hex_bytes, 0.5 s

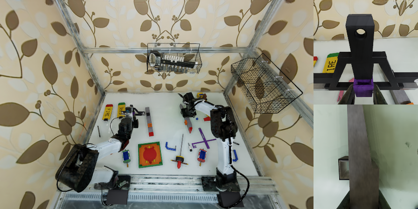R 212 847 583, -8 96 27, 99 4 15, 28. L -178 711 500, 4 31 95, 100 1 -5, 24. Camera 871, -2 77 64, 100 2 0

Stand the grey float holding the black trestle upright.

7E27C97479FF8598B7FFF80DB178337D67FD817FFF
